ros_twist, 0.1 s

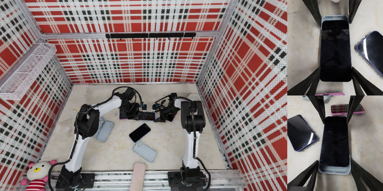R 399 -159 14, 0 76 -65, 100 1 1, 74. L 404 -29 29, 1 -48 -88, -100 6 -4, 72. Camera -119 -69 881, 64 -1 -77, -1 -100 0

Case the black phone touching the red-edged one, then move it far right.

right_twist: {linear: {x: -0.003, y: 0.002, z: -0.002}, angular: {x: 0.00, y: 0.00, z: 0.00}}
right_gripper: {position: 0.063}
left_twist: {linear: {x: -0.001, y: -0.027, z: -0.001}, angular: {x: -0.02, y: -0.01, z: 0.03}}
left_gripper: {position: 0.060}
